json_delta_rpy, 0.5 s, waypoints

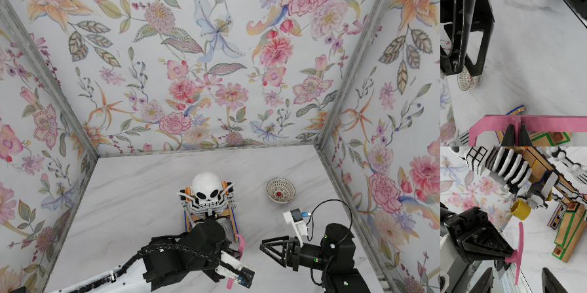R 178 -152 217, 34 93 -13, 52 -30 -80, 46. L 165 -69 199, 23 -67 -71, -72 38 -58, 7. Camera -60 -28 866, 70 -3 -72, -6 -100 -2

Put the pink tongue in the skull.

{"right": {"position": {"x": 0.6, "y": 3.3, "z": 0.4}, "rotation": {"roll": 0.6, "pitch": 0.5, "yaw": 0.8}}, "left": {"position": {"x": 1.2, "y": -2.3, "z": 8.1}, "rotation": {"roll": -1.6, "pitch": -0.1, "yaw": 0.0}, "grip": 0.00}}
